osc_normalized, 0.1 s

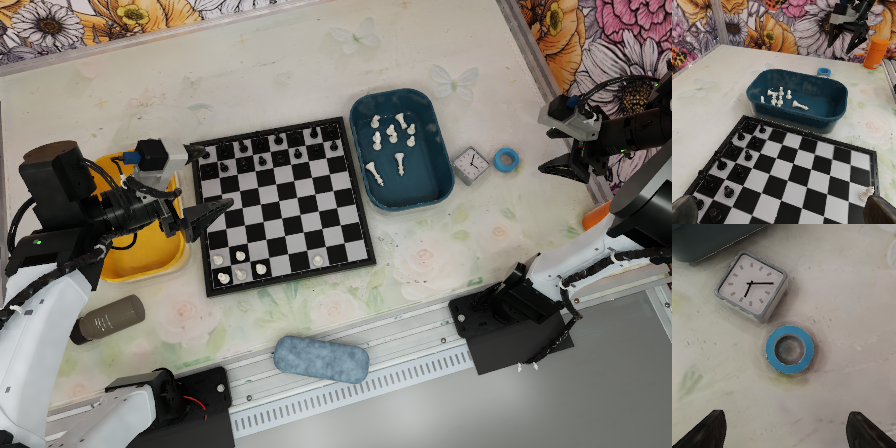R 234 -452 89, 32 47 -82, 81 -58 -2, 71. L 282 121 219, 24 -93 -29, -97 -26 2, 91. Camera -3 14 792, 28 -8 -96, -27 -96 0

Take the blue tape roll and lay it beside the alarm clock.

[-0.006, 0.044, 0.007, -0.003, -0.001, -0.065, -0.56, 0.000, 0.000, 0.000, 0.000, 0.000, 0.000, -1.00]
